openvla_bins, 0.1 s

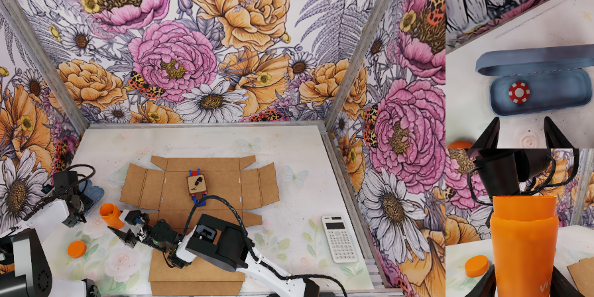R -342 231 836, -92 -37 12, 37 -73 58, 53. L -506 217 902, -38 30 88, 51 -72 47, 46. Camera 897, 0 -63 -77

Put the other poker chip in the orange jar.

128 128 128 128 128 128 33 127 129 133 125 128 126 128
